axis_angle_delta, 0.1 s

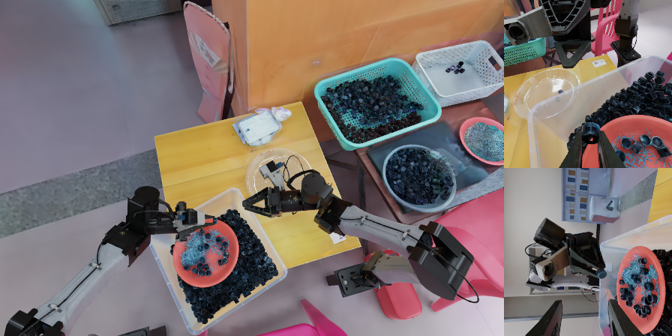R 260 -73 198, 20 97 -11, 7 -13 -99, 45. L 253 35 161, -13 -93 -35, -98 18 -13, 16. Camera 51 -28 966, 37 -10 -92, -26 -96 0

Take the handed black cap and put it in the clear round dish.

right position: -1.4 2.2 -0.3; rotation: 0.71 0.67 0.20 7.1; gripper: 4.5
left position: -0.9 -1.0 2.7; rotation: -0.79 0.60 -0.07 14.9; gripper: 0.9
